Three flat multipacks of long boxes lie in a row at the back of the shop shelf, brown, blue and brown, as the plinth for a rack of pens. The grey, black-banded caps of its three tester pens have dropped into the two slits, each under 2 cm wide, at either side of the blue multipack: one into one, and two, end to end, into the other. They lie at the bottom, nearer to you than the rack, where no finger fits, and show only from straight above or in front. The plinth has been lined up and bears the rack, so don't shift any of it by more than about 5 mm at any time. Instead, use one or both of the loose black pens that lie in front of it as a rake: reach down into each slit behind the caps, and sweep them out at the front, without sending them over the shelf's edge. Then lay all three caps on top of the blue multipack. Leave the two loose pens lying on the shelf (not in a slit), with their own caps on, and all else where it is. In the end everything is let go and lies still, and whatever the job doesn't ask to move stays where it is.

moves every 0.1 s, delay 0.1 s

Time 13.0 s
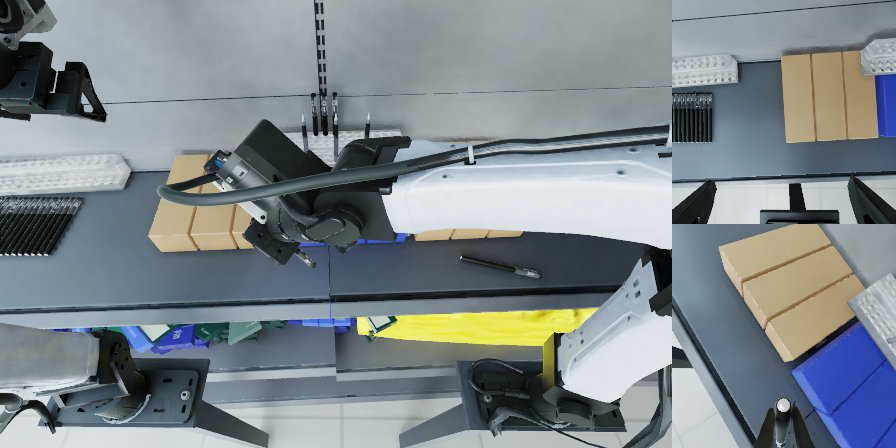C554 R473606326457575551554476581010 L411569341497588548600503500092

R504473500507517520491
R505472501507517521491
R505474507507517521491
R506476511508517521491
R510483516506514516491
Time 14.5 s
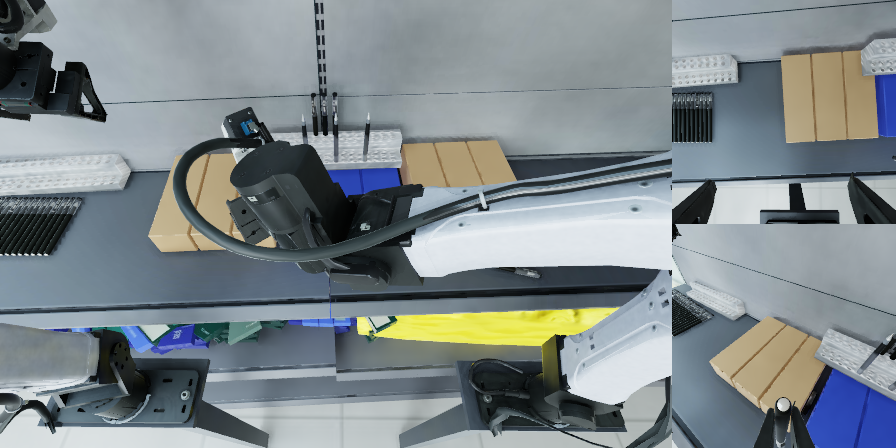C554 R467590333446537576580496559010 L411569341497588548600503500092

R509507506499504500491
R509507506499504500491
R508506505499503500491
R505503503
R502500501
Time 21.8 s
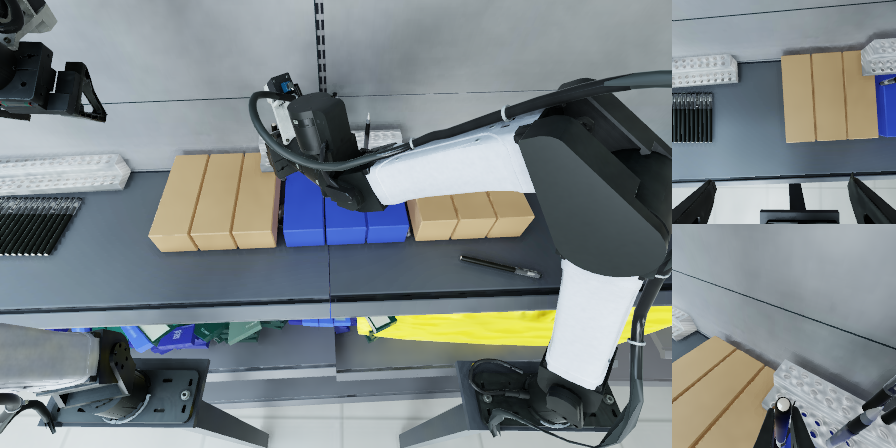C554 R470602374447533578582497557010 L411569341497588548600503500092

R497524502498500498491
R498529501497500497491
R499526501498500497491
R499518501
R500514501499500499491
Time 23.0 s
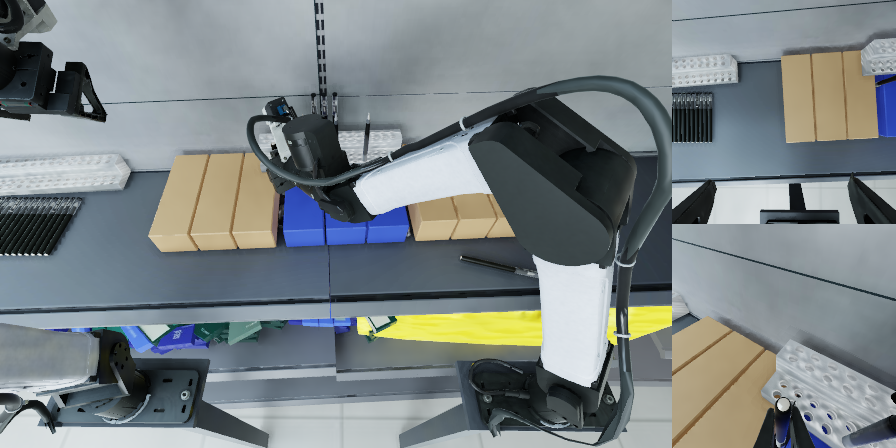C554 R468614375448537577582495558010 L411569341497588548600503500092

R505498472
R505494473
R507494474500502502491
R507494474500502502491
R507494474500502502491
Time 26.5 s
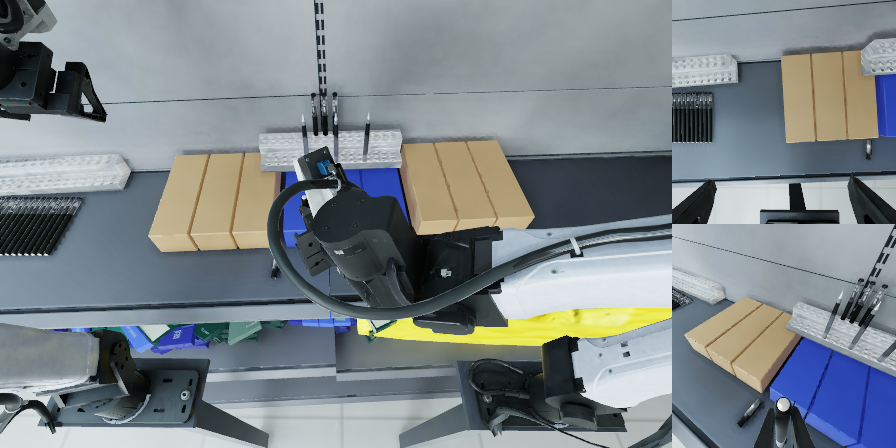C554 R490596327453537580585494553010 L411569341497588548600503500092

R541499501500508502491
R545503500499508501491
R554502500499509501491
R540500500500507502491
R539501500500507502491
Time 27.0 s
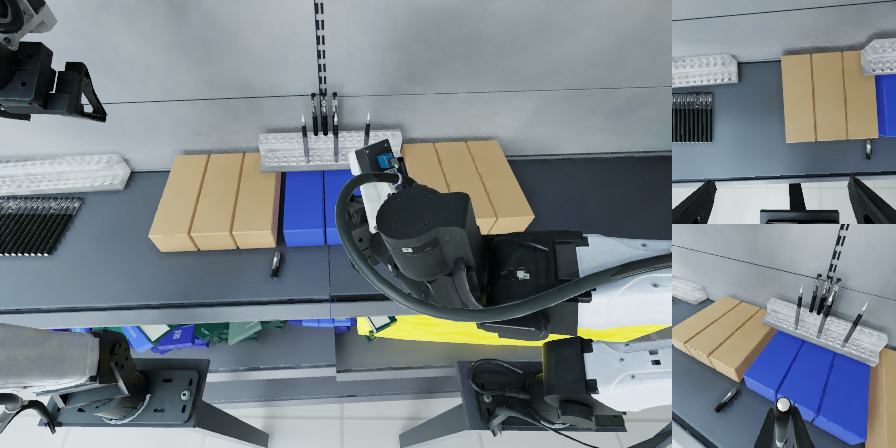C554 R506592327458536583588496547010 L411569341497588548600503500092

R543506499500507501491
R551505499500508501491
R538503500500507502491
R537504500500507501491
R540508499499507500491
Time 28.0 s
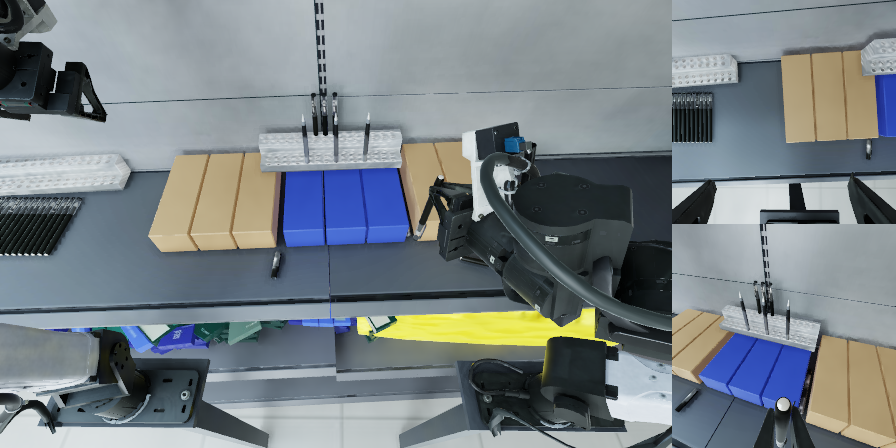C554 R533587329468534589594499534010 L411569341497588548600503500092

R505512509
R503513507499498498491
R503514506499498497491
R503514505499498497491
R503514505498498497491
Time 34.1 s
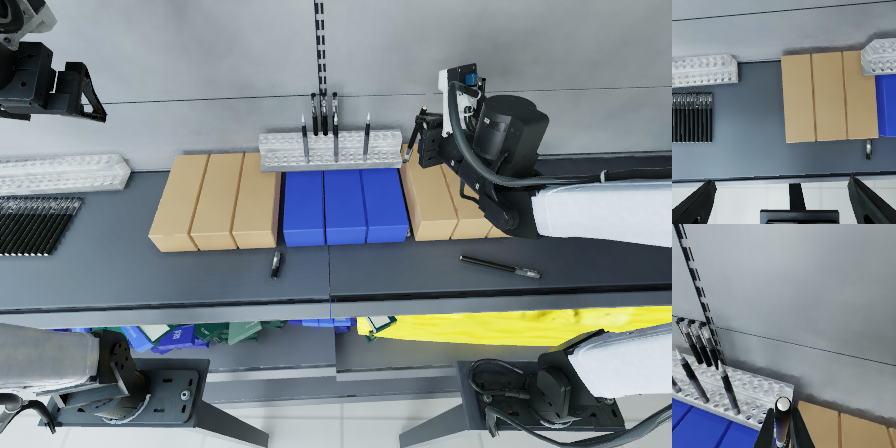C554 R535594377468521592594497533010 L411569341497588548600503500092

R497523503495500498491
R497524503495500498491
R496524503495499498491
R496524502495499498491
R496524503496499498491
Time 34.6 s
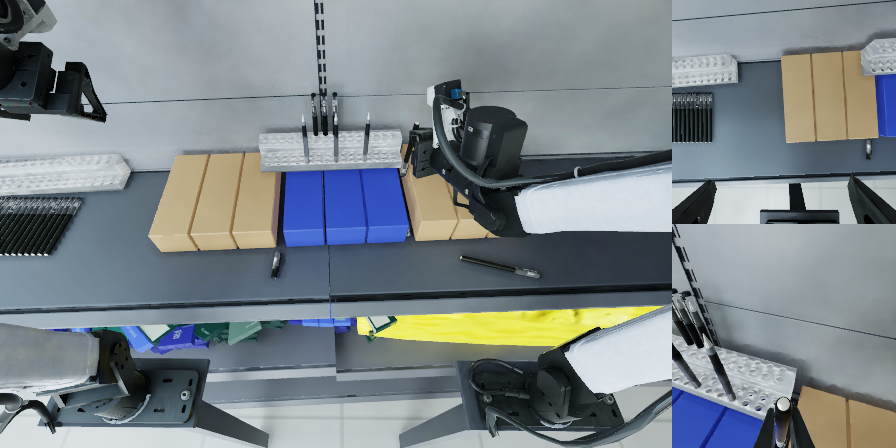C554 R535604378469529591594496533010 L411569341497588548600503500092

R496522502496500498491
R496521502496500498491
R497517501497500499491
R497513501
R498511498
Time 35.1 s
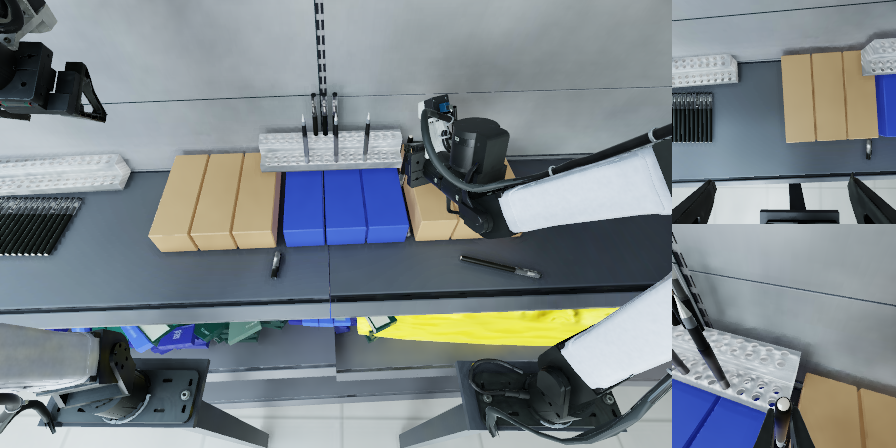C554 R534613380470534589594496534010 L411569341497588548600503500092

R499510494
R500512489
R501516484497500499491
R502520478496500498491
R502518473496500498491
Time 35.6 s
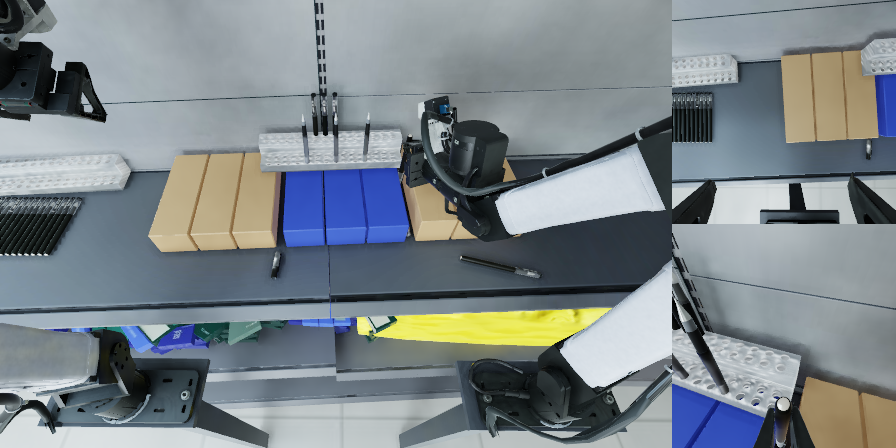C554 R534613380469532590594496534010 L411569341497588548600503500092

R501512471497500499491
R502509470497500499491
R503509470497501499491
R503509471497501499491
R504509471497501499491
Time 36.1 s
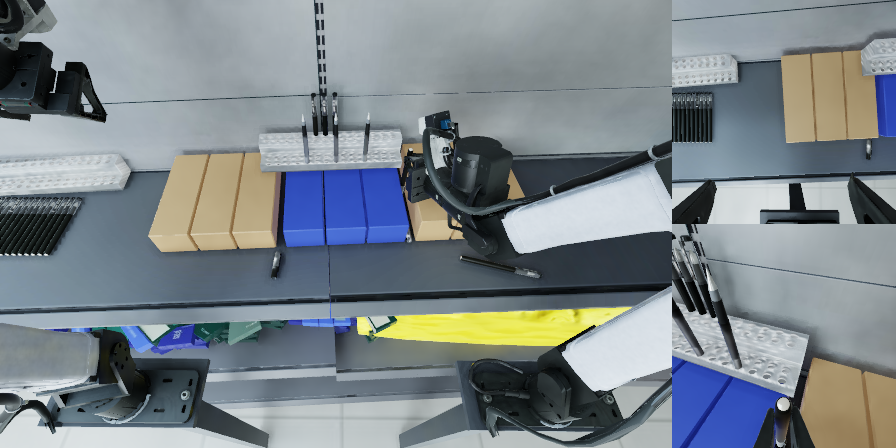C554 R534614373468533589594496535010 L411569341497588548600503500092

R504509471
R504509471
R504509471
R505509471
R505509471
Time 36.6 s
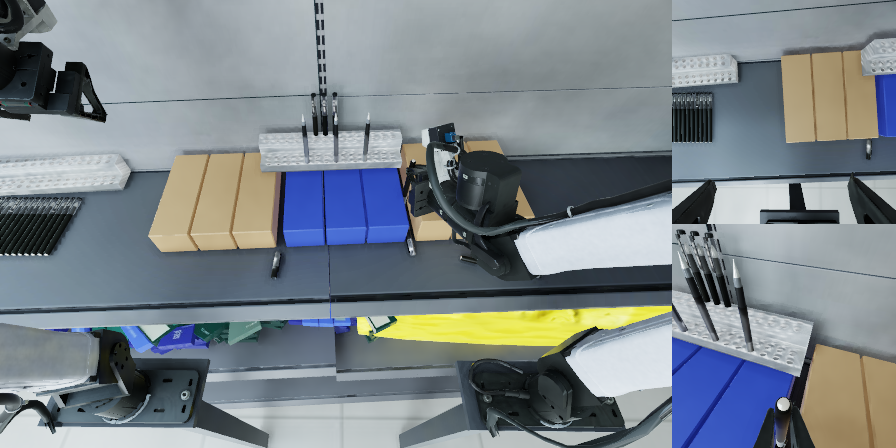C554 R534614365468533589594495535010 L411569341497588548600503500092

R505509472
R505510472
R505511472
R505511472
R505511472
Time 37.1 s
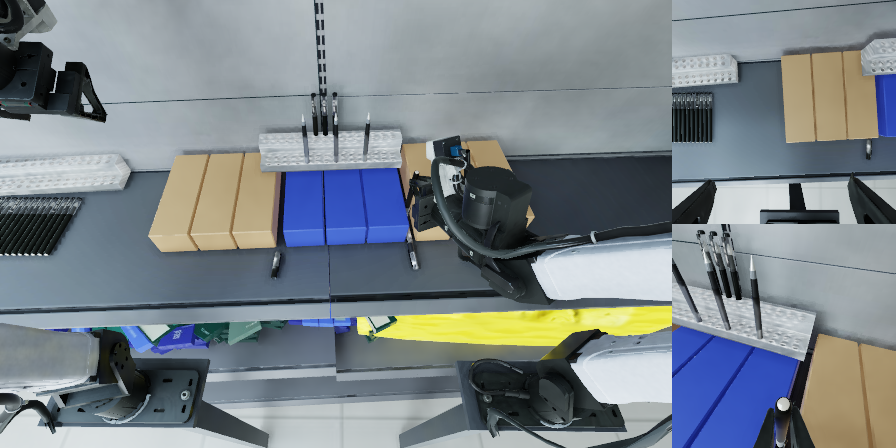C554 R534614357468533589594495535010 L411569341497588548600503500092

R505511472
R505502472
R506493473
R506488474
R505488477
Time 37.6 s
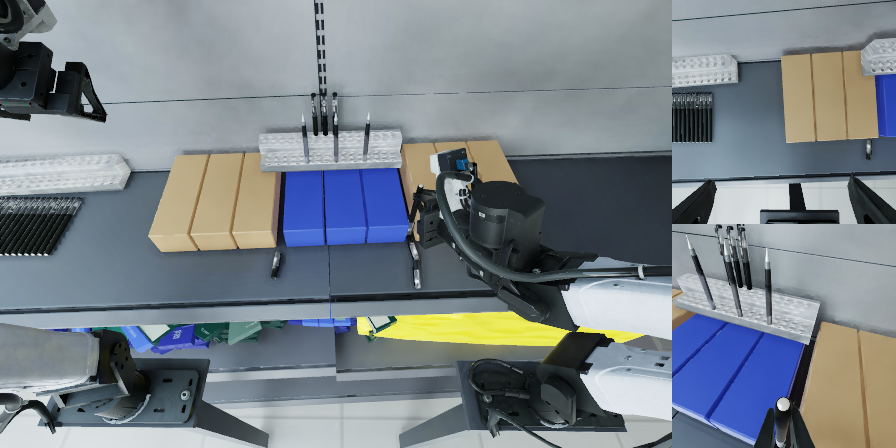C554 R535612348468535588593495536010 L411569341497588548600503500092

R504491477501503501491
R505491476500503501491
R506488474501503501491
R507484473501504502491
R501482480502504503491
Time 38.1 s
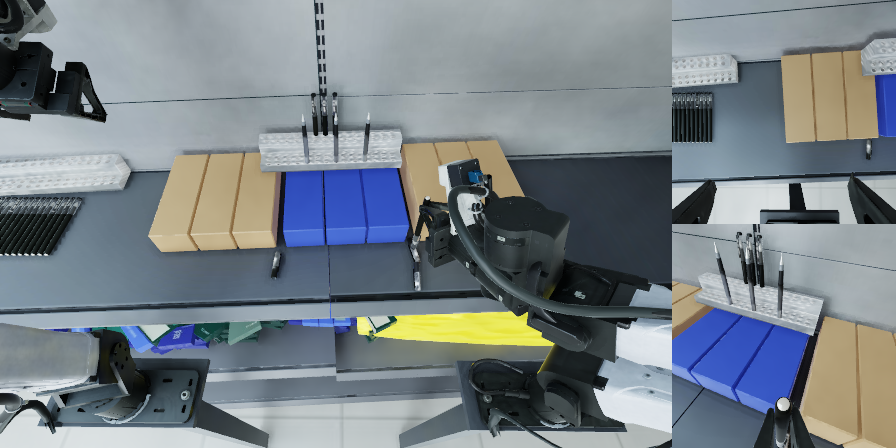C554 R535608337467537587592494538010 L411569341497588548600503500092

R497483489503505503491
R496487495503506503491
R498495495501505501491
R499497496500505500491
R498495496500504500491
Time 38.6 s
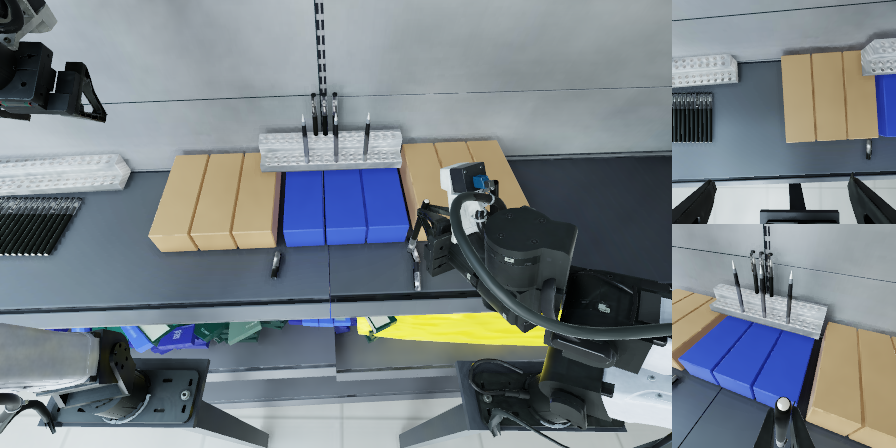C554 R532603332467534588593496537010 L411569341497588548600503500092

R497494496501504501491
R497495495501503501491
R500497497501503501491
R502497498501503501491
R502499499
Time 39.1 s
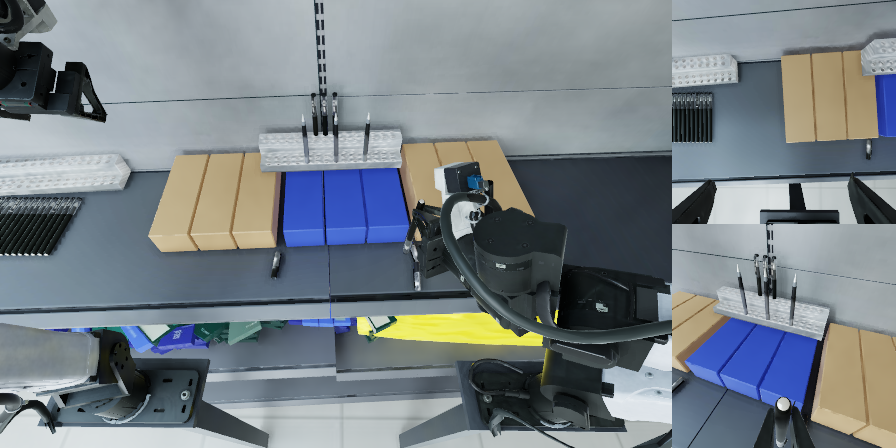C554 R530601330468534588593496536010 L411569341497588548600503500092

R502499499
R502499499
R502498498
R501499499
hold
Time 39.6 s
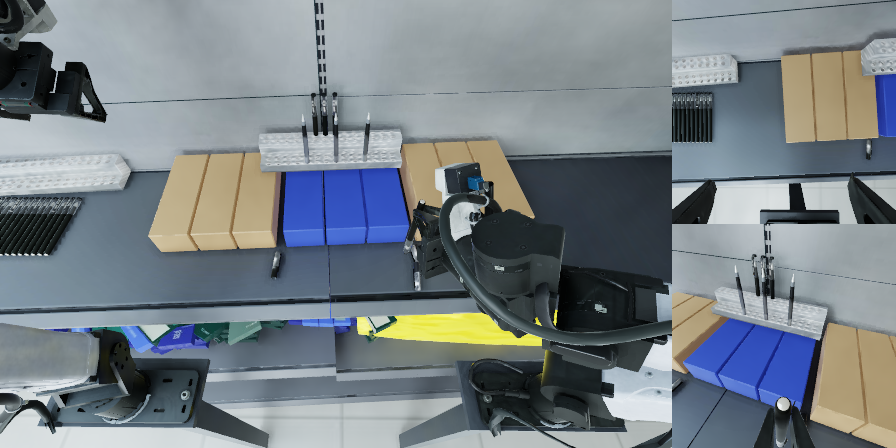C554 R530601330469534589594496535010 L411569341497588548600503500092

hold
hold
hold
hold
R497501499497498496491
R494502499495496493491
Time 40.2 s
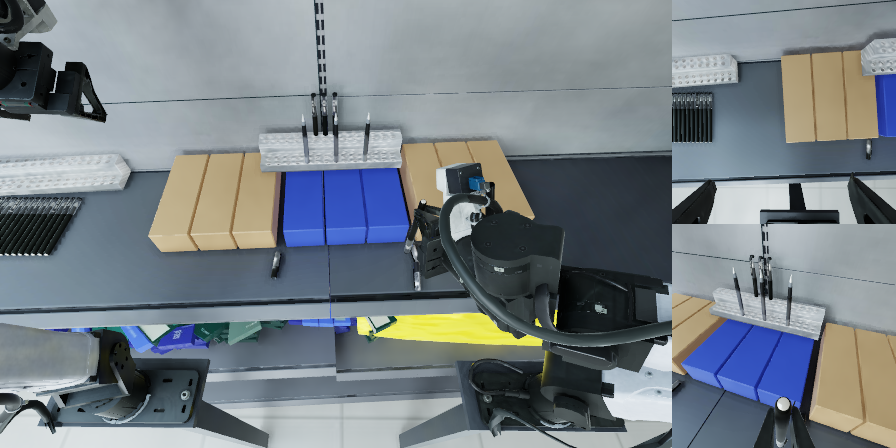C554 R531601330470534589594495534010 L411569341497588548600503500092

R487502498493492490491
R482505497490488487491
R479507497488486485491
R478506497487484484491
R479507497487484483491
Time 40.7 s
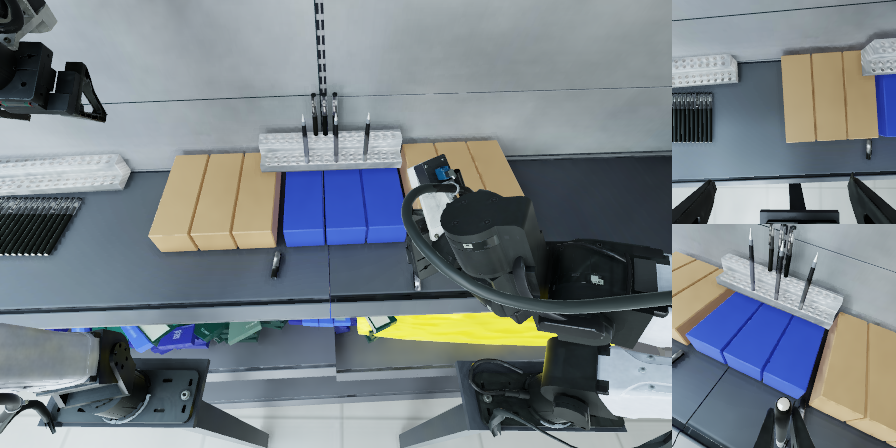C554 R527604329470551581588483544010 L411569341497588548600503500092

R479506497488484484491
R479507497488484483491
R480509497487484483491
R480510498487484483491
R480511498487484484491
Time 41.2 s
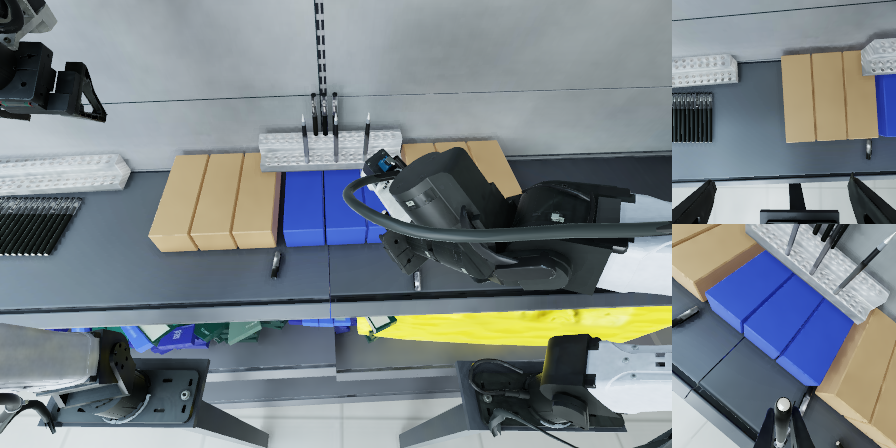C554 R520606327473572564573472562010 L411569341497588548600503500092

R480513498487484483491
R481514498487484483491
R481517499486484483491
R482519499486484484491
R482522500486484484491
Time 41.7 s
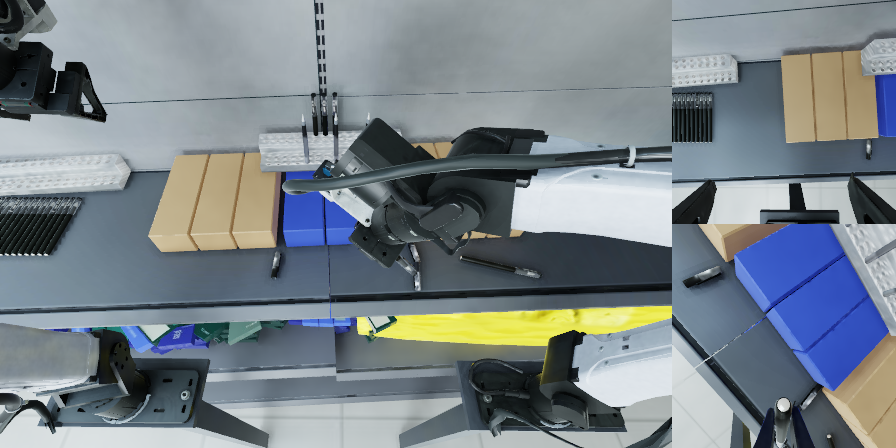C554 R513611326484587546553468578010 L411569341497588548600503500092

R483524499486484484491
R483525500486484483491
R484526500485485483491
R483526500485485484491
R483526499485485484491
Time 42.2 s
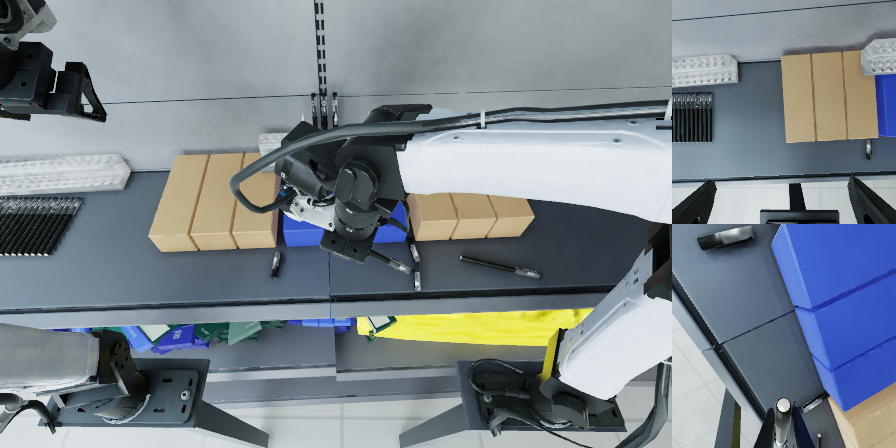C554 R507619326502596528531472591010 L411569341497588548600503500092

R483526498485484484491
R483527498485484484491
R483528497484484484491
R483529496484484484491
R483530496485485486491
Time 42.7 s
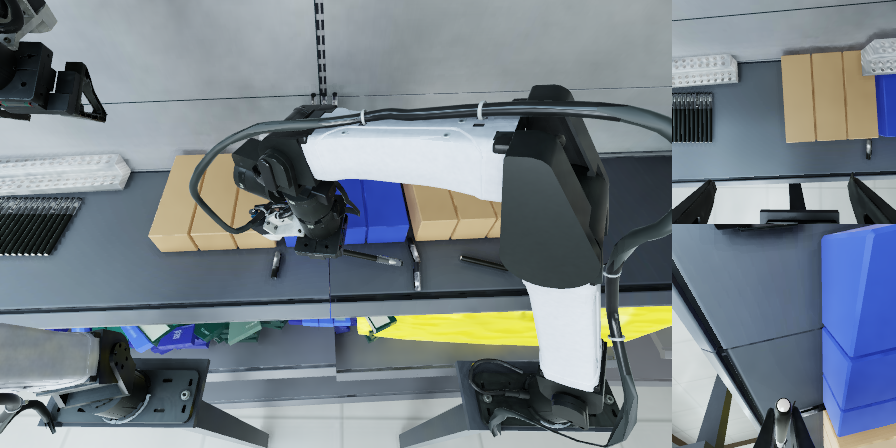C554 R501627327524596514510484598010 L411569341497588548600503500092

R486530496487487488491
R489528495488489490491
R494520495491492494491
R497518495493495497491
R500516495494496498491
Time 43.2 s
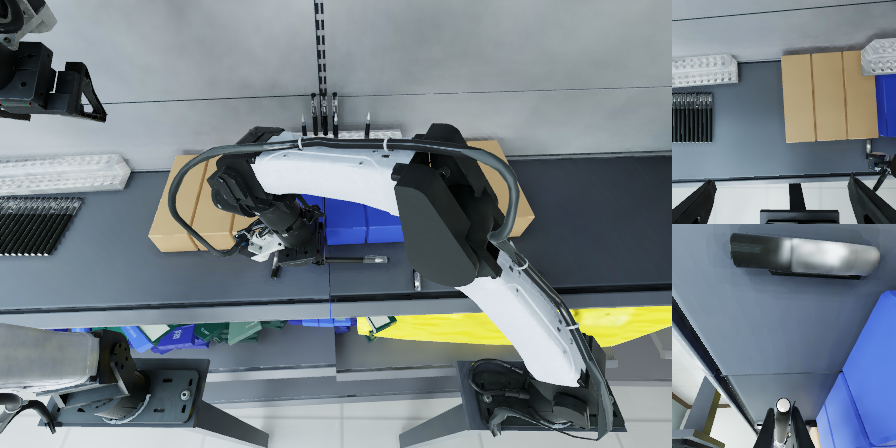C554 R496635328537593507496494600010 L411569341497588548600503500092

R500517495495497499491
R501519494495498498491
R502520494495498498491
R504522493494498497491
R504522492494498497491
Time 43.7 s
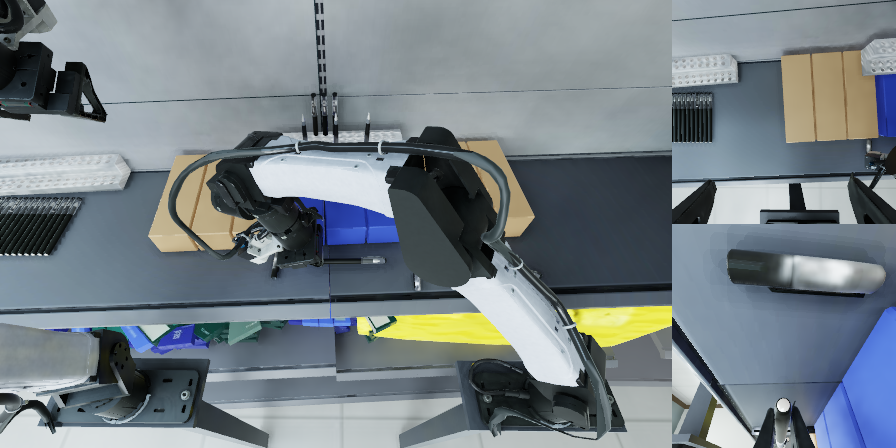C554 R495637328536593507495494600010 L411569341497588548600503500092

R506520491494498497491
R507518491494498497491
R508516491493498496491
R508515491493498496491
R507515491494498497491
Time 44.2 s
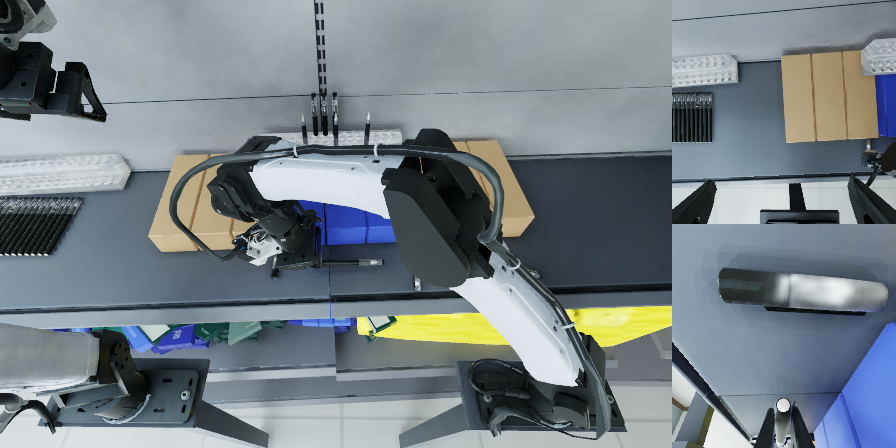C554 R494639329536593508495494600010 L411569341497588548600503500092

R506514492494498497491
R507512492495499497491
R504508495496499498491
R502504497
hold
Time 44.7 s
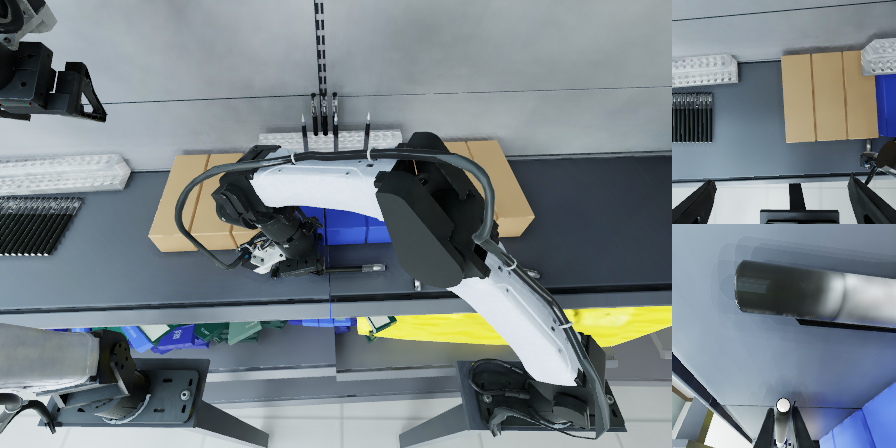C554 R496643326538592503493499600010 L411569341497588548600503500092

hold
hold
hold
R501500501501500500523 L505505499
R501500501501500500523 L510510497
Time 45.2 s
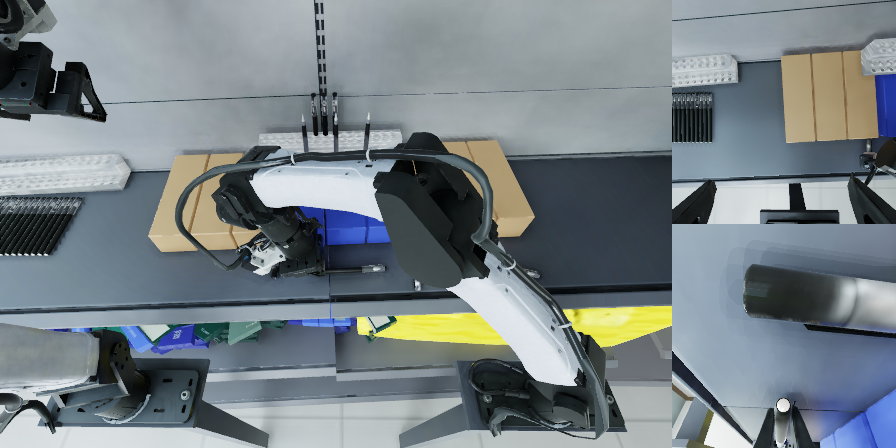C554 R496643326538592503493500600012 L411569341497588548600504500092

R501498501501500500517 L519520494500500500492
R499496501 L524525491501499500492
R503482501502504502500 L525528489500498500489
R505468501504507503500 L523528488500496500493
R505465501504508504500 L515521492500495500500
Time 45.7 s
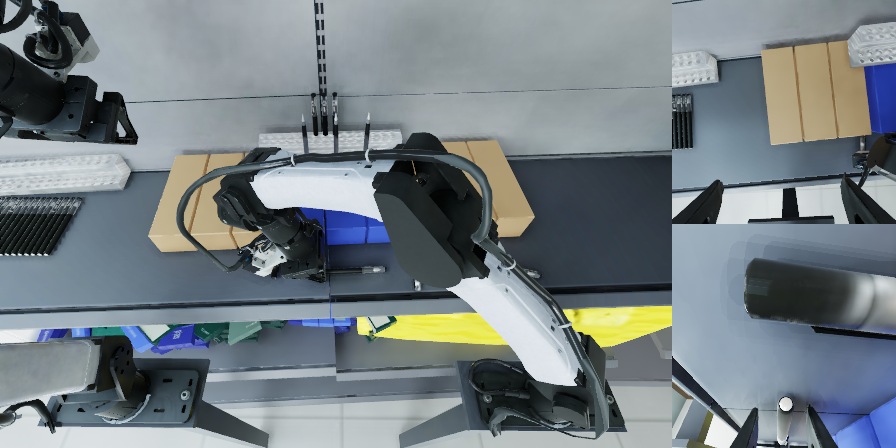C554 R497643325540592502494501600031 L422579339500587549600503495078

R508466502508513508500 L515522492500495500494
R513472502510518511500 L518524492500495500494
R518477501512523511500 L523530489500496500491
R520479503512526511500 L523531490500495500493
R519481503512527511500 L523531490500495500491
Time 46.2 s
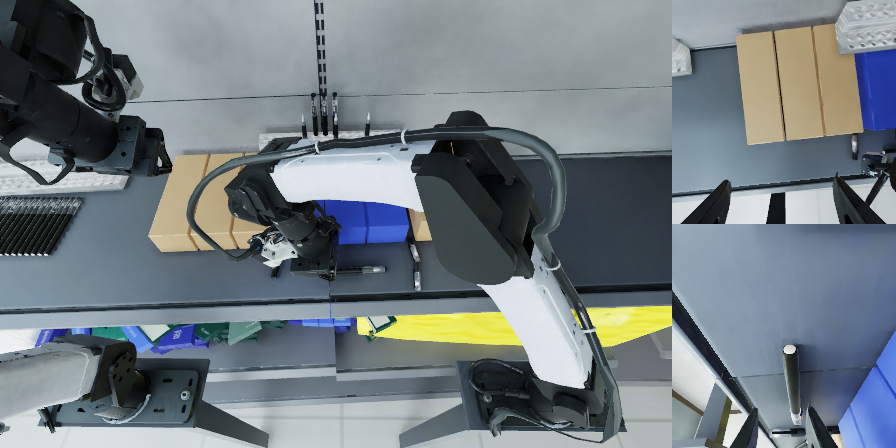C554 R502638324534594505508492599031 L431588337501587549600502495068

R519481503512527512500 L522530490500494501494
R518482503512527512500 L522530490501494501491
R518482503512527512500 L521530491501494501493
R518483503512528511500 L520530491502494500490
R519484503512528511500 L520531491502494500493
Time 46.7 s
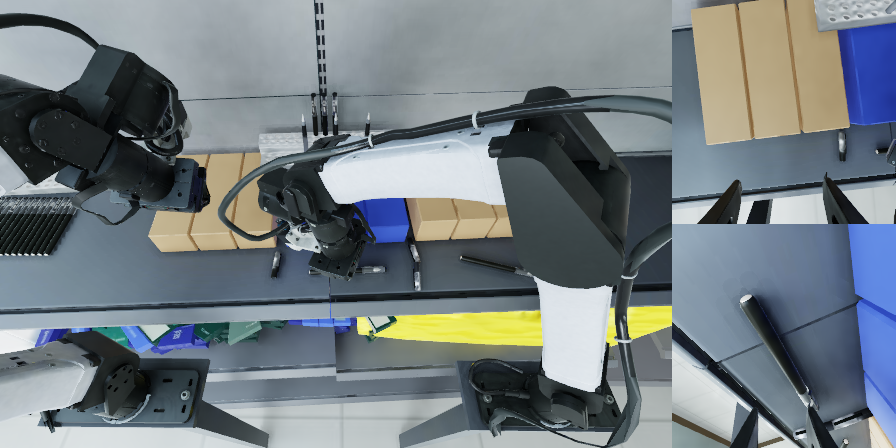C554 R510636322523597509538483591031 L443601333501587549600502494053

R519484504513528511500 L521531491501494501491
R520484505513528511500 L521531491501494501494
R520484507514528511500 L521533493501494501493
R520484507514528511500 L519535493500494502500
R521485507514528511500 L518535495500494502500
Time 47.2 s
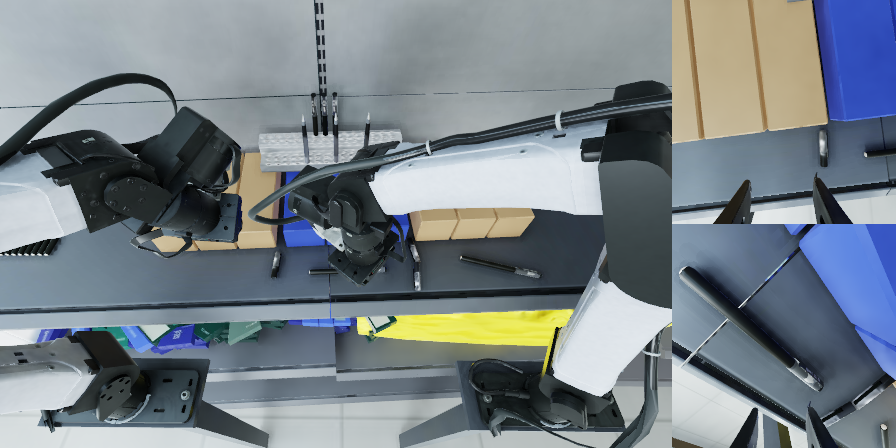C554 R516635320514598515565479573031 L455614330502587550600501494040

R521485507514528511500 L518536496501494502500
R522485508514528510500 L518536497501495502500
R522486508514528510500 L517537497501495502500
R522486508514528511500 L516537498501495502500
R523487508514528511500 L515536498501496502500
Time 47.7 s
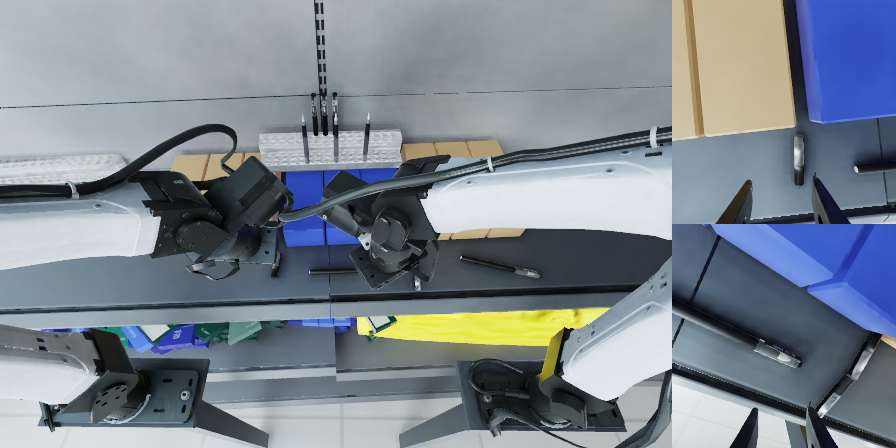C554 R524634319508596525587481546031 L468629329502586551600500496039

R517487509512522508500 L507525498501496503500
R517490508512522508500 L499514497501497503500
R519493508513524509500 L496505499502497502500
R522497507513525510505 L495503500502498502500
R520498507513524509505 L495503499501498502500
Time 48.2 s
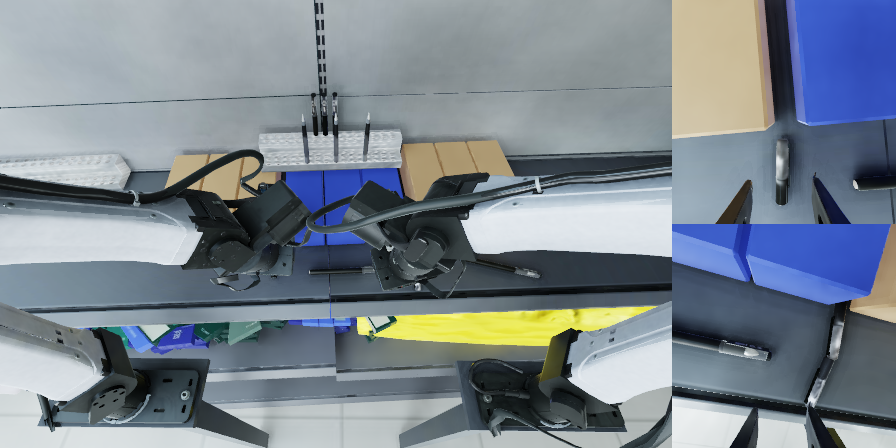C554 R530634319506594534597486522034 L470635329501586550600501497039

R518498507511521508500 L495503499
R515498508510519507500 L497503499
R511497508510516506500 L498502499
R510497508509514505500 L498502500
R510497507509513505500 L499501500
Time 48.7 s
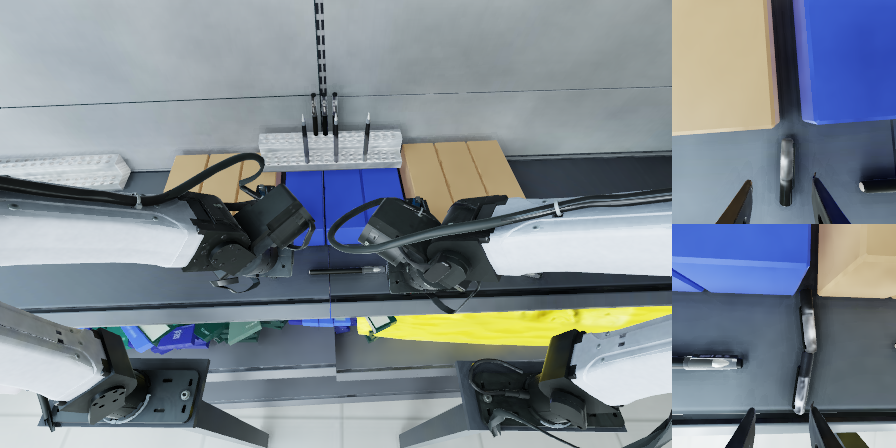C554 R534637319507592539599491504036 L469636329499586551600502499039

R509497507509512505500
R509497507508511505500
R507495507507509504500
R505493507506507503500
R503491507506506503500
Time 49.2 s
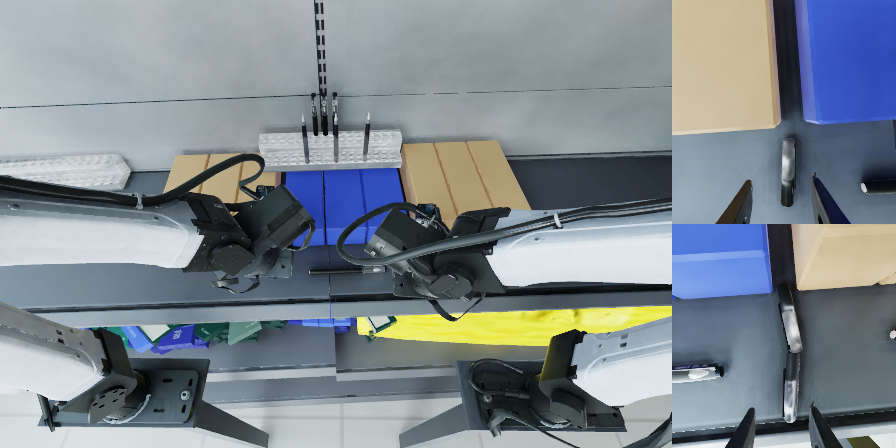C554 R536640319508591541600494495036 L469636328498586551600503499039

R502491507506505503500
R502491507506504503500
R502491507506504502500
R502493505504503502500
R501496504503502501500
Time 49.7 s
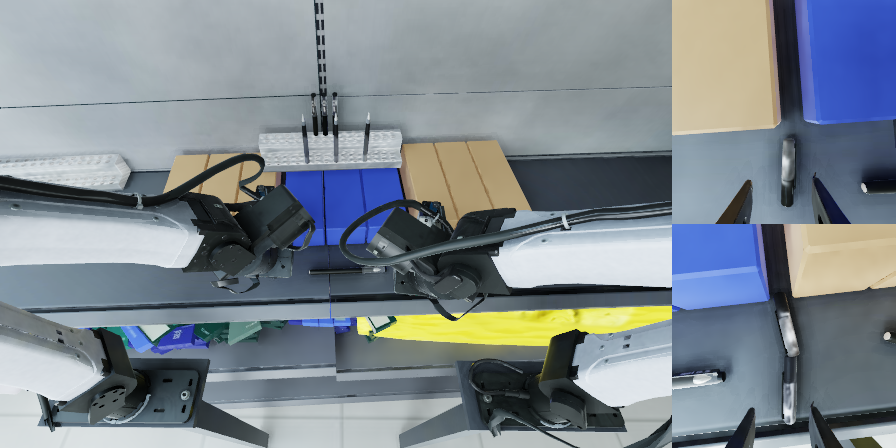C554 R536639320507589544600496491036 L469636328498586551600503499039

R501498502
hold
hold
hold
hold
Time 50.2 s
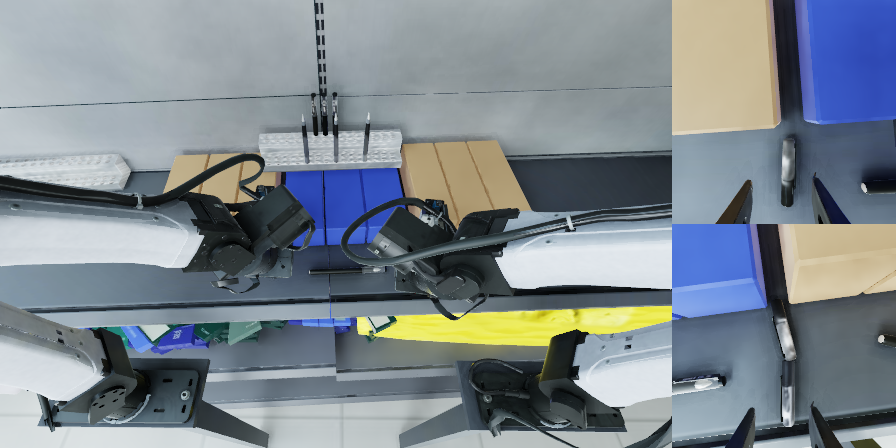C554 R537638320507588546599497490036 L469636328498586551600503499039

R501504500 L502504499500502500500
R503509501499499500500 L503509499500503500500
R505515500 L500515496499503501500
R507519497498498498500 L498518494499504502500
R505522496497497497500 L498519494499504502500
R504523496497497497500 L499518496499503501500
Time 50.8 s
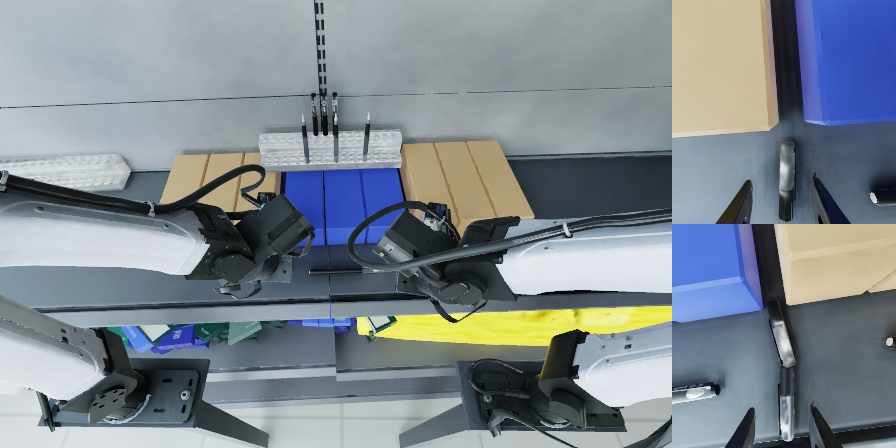C554 R537641321505588548599500489036 L469640328500585552600501498039

R503520496497497497500 L500515497499503501500
R503517496497497496500 L500512497499503501500
R502512496497497497464 L498512494497503503461
R503511495496497496464 L496512492496503503461
R502510493495497497487 L498510490494503502485
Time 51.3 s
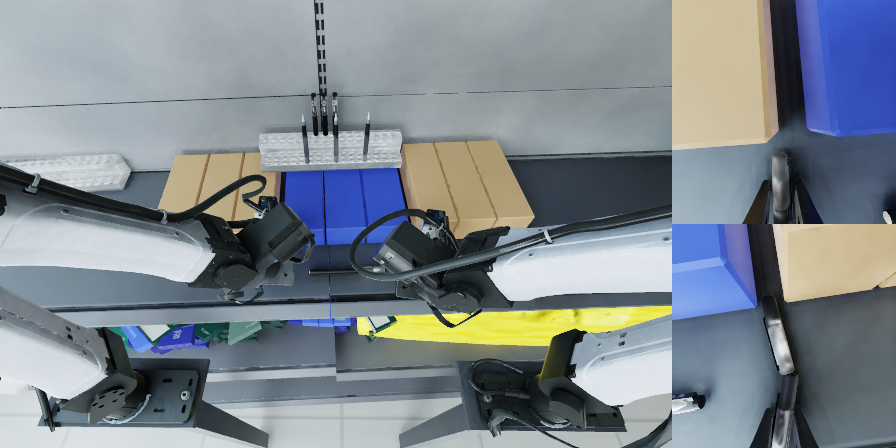C554 R538645322506587550599500489013 L469643330499583556600502499014

R500500500500500500489 L500500500500500500500
R500500500500500500489 L500500500
R500500500500500500489
L500501499499500500514
R501494498 L500496497499501500489
R502488496 L499490495499501500486
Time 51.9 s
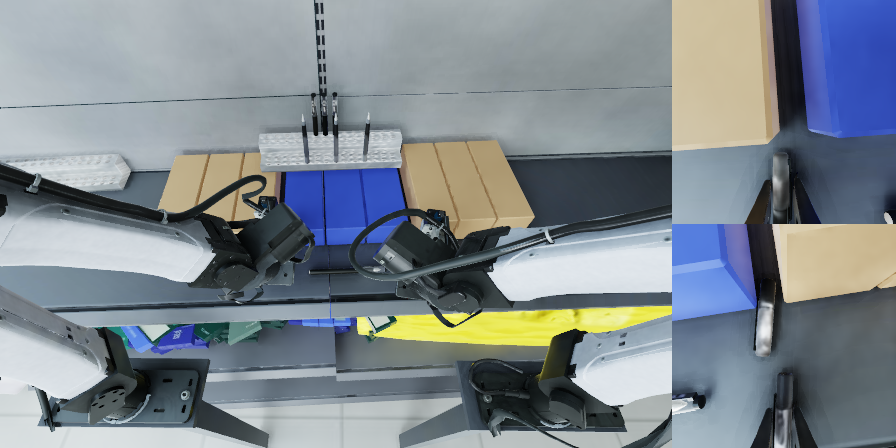C554 R538645322506587550599500489012 L469643330499583556600502499013

R500468500499493499490 L501472495499504500489
R494449506499486500490 L505453497499507498489
R481440522500479502490 L518437509501510495489
R471441533500473503490 L526431518501514493490
R471464536498473499490 L528451527500514495490
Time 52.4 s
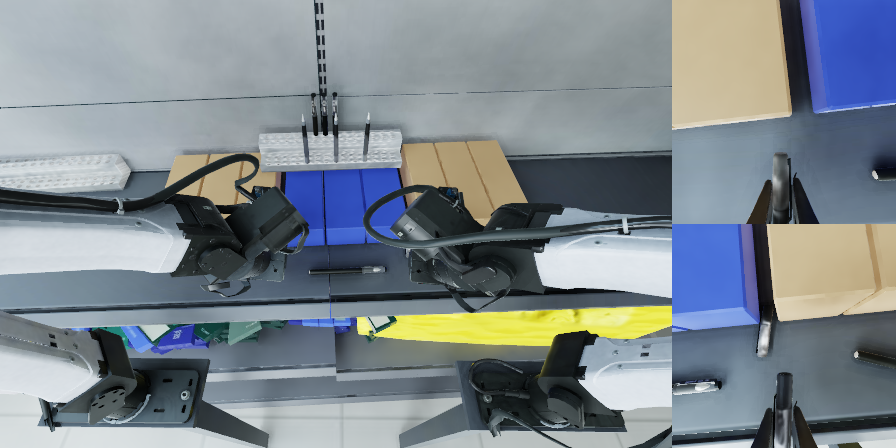C554 R540630325502587550600499496012 L468631328498585552600506493012

R471483536497474498490 L526471533500513496490
R470496536496476497490 L525487535499512498490
R476498525496481498490 L518493524498510499490
R474495527497481499490 L520491526499510499490
R472494533498482501490 L523489532500510498490
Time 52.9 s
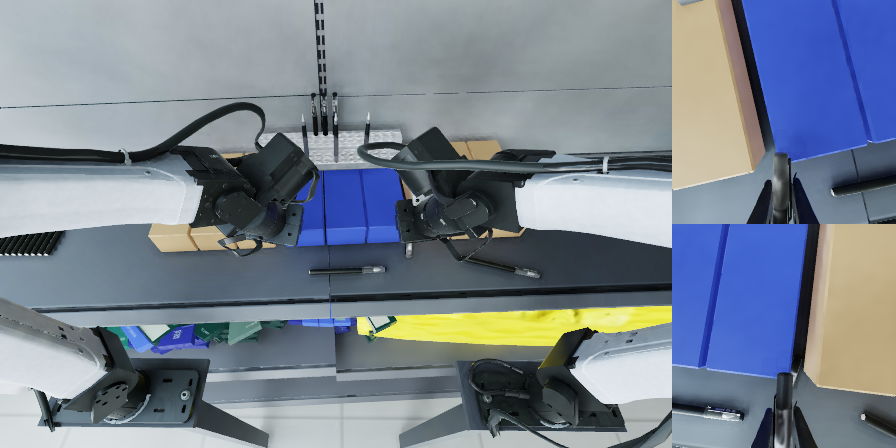C554 R534625338495588547598496518012 L475625338506586550598504482012

R469494542499481501490 L525489539500510498490
R475495529499484501490 L519490529500509498490
R477503526499485501490 L516498525500508498490
R478511528499486501490 L515506525500507497490
R481513523499489501490 L511508521500505498490
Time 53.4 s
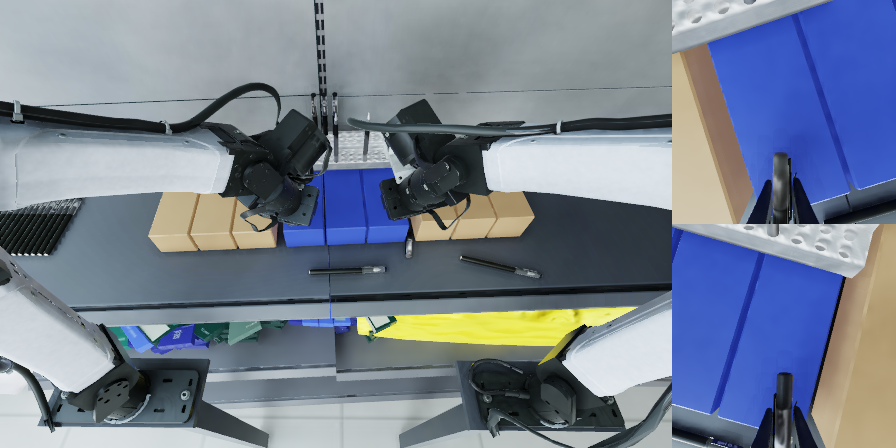C554 R528626351489589545595496531012 L481626348510587548597504474012

R486511512498491501490 L507505512500504498490
R487503506499493502490 L506498508501503498490
R489501505500494503490 L504500507500503498490
R490501504499495502525 L502500505500502499525
R492502502498496502525 L502499505500502499525
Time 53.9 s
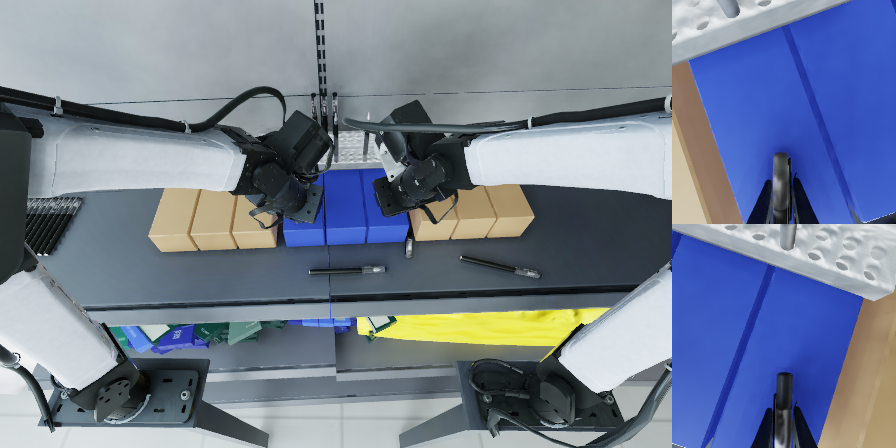C554 R525630355487589545593495537015 L483628352512587549596503472015

R492502501498496501518 L501499503499502499519
R492501502498496501500 L500499503
R493486500498499501500 L500484503
R493470498499501501500 L500469504
R496468494501507503500 L489463499
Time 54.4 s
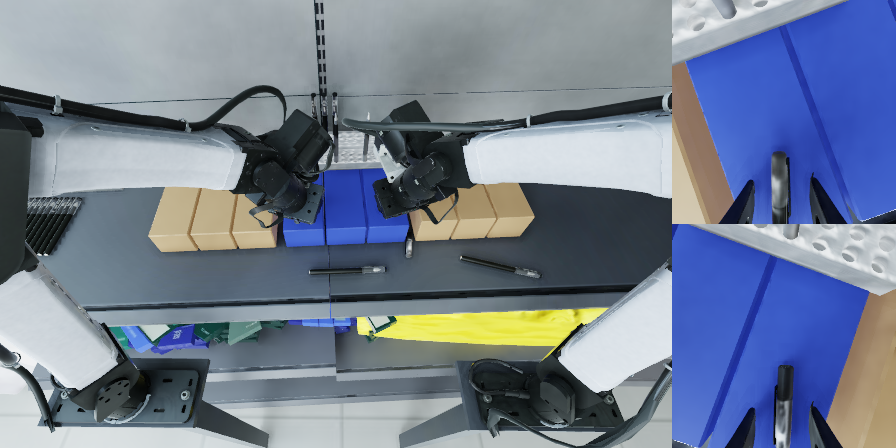C554 R526630353488590541593495538035 L482628351511588547596504471036

R500471490504513505500 L482458498504501496500
R502478487504515504500 L478460495505501495500
R506487482503517503500 L472467489503502496500
R511496477501519501500 L467477484
R512499475500518500500 L468480484
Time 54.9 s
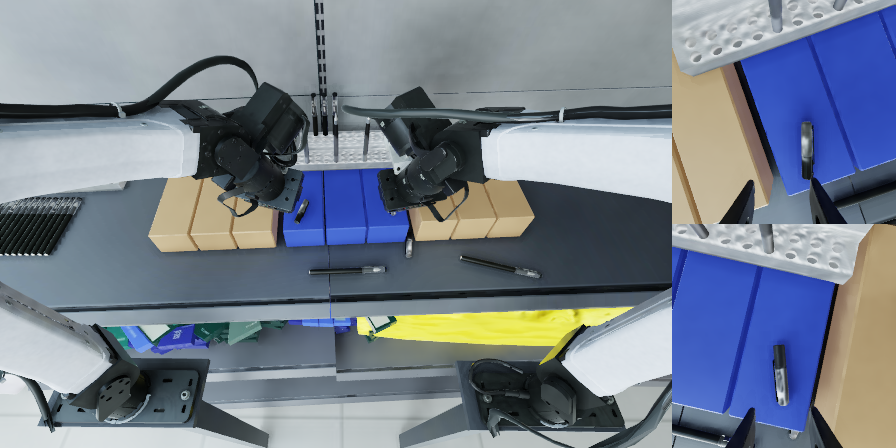C554 R528622349492589544597497523035 L474617348511587548596503472036

R512498477501519501500 L469478484501503498500
R513497477502520501500 L468478483501503498500
R514497478502519501500 L469480483501503499500
R513505479502518501500 L470479483501503498500
R513512480502518501500 L470480482501503499500
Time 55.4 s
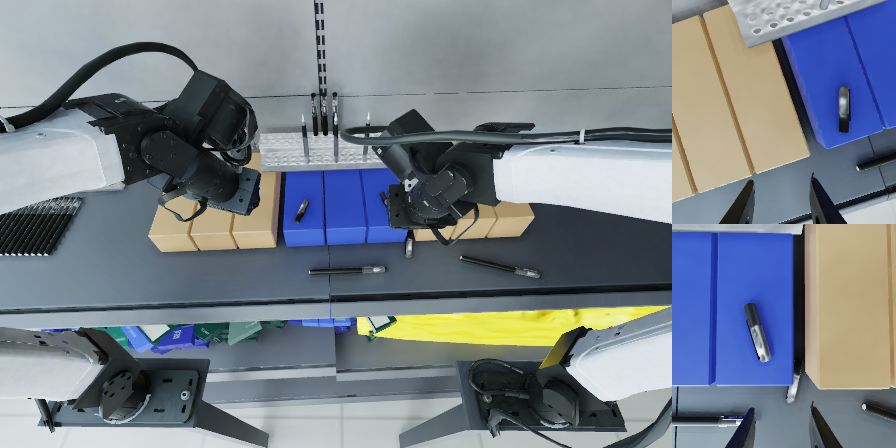C554 R532622339503589545600496502035 L459609341510587548596503473036

R512518480501517500500 L471481483501504498500
R509511487502512500500 L482486489501504498500
R505512494502508501500 L493492494501504498500
R502515498502504501500 L500497496499504499500
R501518497 L500498496499503499500
